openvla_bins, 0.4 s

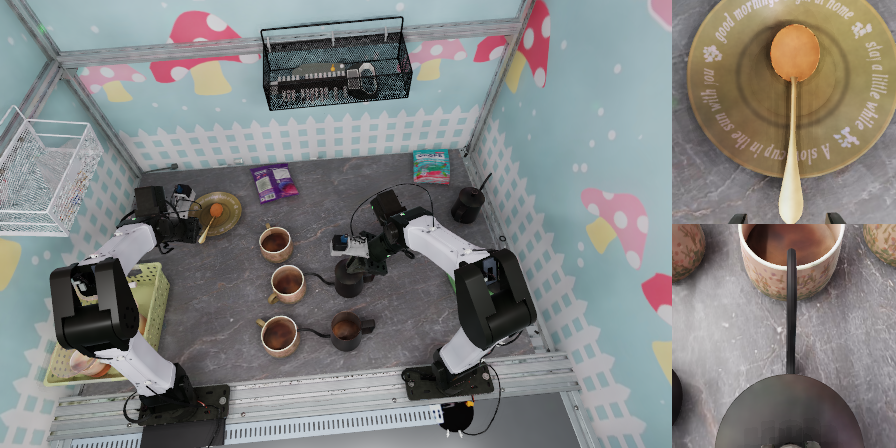R 38 108 909, -62 48 62, -8 -82 56, 15. L -399 10 1007, 9 -3 100, 99 13 -9, 35. Camera 933, -2 -55 -84

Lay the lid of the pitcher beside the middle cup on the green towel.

128 120 117 128 128 128 0 128 128 128 128 128 128 98
